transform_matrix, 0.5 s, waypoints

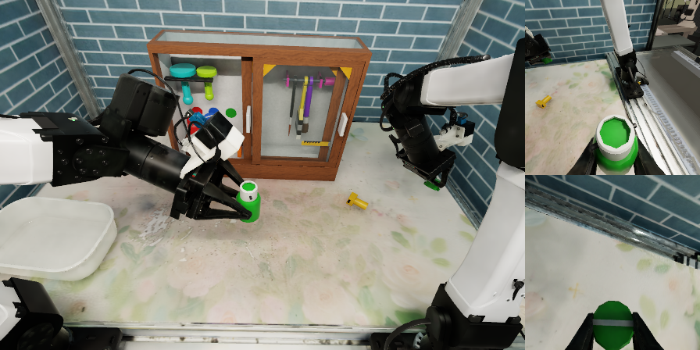R 331 -416 110, -4 -62 -78, -93 -27 26, 34. L 138 5 229, -22 -92 -33, -98 22 3, 34. Camera -118 -12 522, 74 -2 -68, 1 -100 3
right matrix: 0.370 -0.928 -0.042 0.331 -0.737 -0.266 -0.621 -0.416 0.565 0.261 -0.782 0.110; gripper: 0.034
left matrix: -0.050 -0.975 -0.216 0.138 -0.332 0.220 -0.917 0.005 0.942 0.026 -0.334 0.229; gripper: 0.034

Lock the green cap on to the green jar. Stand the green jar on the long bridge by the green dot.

right matrix: 0.726 -0.688 -0.012 0.285 -0.631 -0.659 -0.410 -0.363 0.274 0.305 -0.912 0.129; gripper: 0.000
left matrix: -0.047 -0.986 -0.161 0.150 -0.329 0.168 -0.929 0.002 0.943 0.009 -0.332 0.239; gripper: 0.000
